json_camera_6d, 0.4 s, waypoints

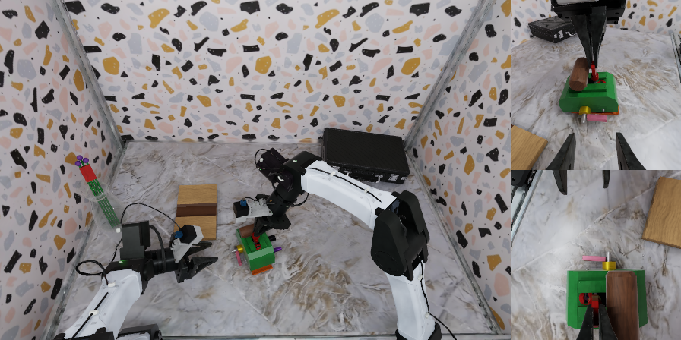R 5 165 812, -49 74 45, -36 -65 68, 5. L -117 212 776, 86 -6 51, 41 67 -61, 39. Camera 848, 3 -66 -75
{"right": {"position": [0.005, 0.165, 0.812], "rotation": [-0.794, -0.173, -0.583, -0.355, -0.646, 0.675], "gripper": 0.005}, "left": {"position": [-0.117, 0.212, 0.776], "rotation": [0.309, -0.737, -0.601, 0.409, 0.674, -0.615], "gripper": 0.039}}

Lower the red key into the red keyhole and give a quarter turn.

{"right": {"position": [0.007, 0.178, 0.815], "rotation": [-0.807, -0.167, -0.567, -0.371, -0.604, 0.706], "gripper": 0.000}, "left": {"position": [-0.117, 0.213, 0.776], "rotation": [0.312, -0.740, -0.596, 0.413, 0.671, -0.616], "gripper": 0.040}}
